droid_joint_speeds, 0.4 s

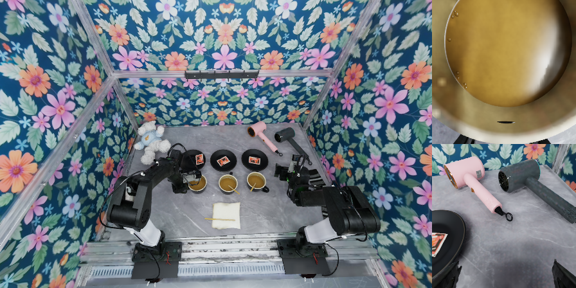R joints -1 85 18 45 6 6, 369 -323 80, 91 -10 -41, -12 -99 -3, 96. L joints -12 93 54 -45 11 63, 279 220 38, 5 -19 -98, -97 -26 0, 49. Camera -126 67 876, 64 -2 -77, -2 -100 0

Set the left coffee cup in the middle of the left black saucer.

[0.00, 0.00, 0.00, 0.00, 0.00, 0.00, 0.00, 0.00, 0.00, -0.01, 0.00, 0.00, 0.00, 0.48]
